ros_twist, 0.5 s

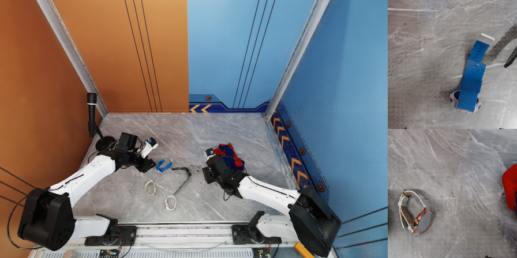R 269 -119 96, 67 25 -70, 36 -93 1, 54. L 297 173 122, 40 -39 -83, -69 -73 1, 61. Camera -133 -31 855, 66 -1 -75, -1 -100 1

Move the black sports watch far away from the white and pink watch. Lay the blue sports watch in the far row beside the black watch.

right_twist: {linear: {x: -0.039, y: 0.077, z: 0.000}, angular: {x: -0.04, y: 0.10, z: 0.16}}
right_gripper: {position: 0.054}
left_twist: {linear: {x: -0.002, y: -0.004, z: 0.002}, angular: {x: 0.04, y: 0.06, z: -0.11}}
left_gripper: {position: 0.060}
